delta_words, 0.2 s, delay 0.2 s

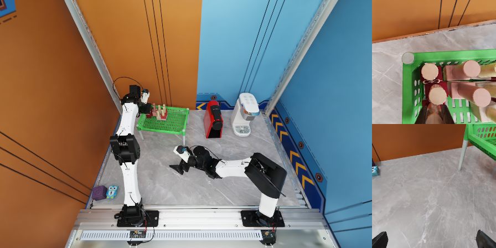R -65 770 392, -88 34 33, 35 0 94, 94. L -256 707 708, 12 81 57, 98 0 -20, 16. Camera 892, 0 77 64, 100 1 0

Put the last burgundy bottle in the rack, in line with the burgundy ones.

R right 0 open 1 L right 2 down 1 tipaway 0 close 16
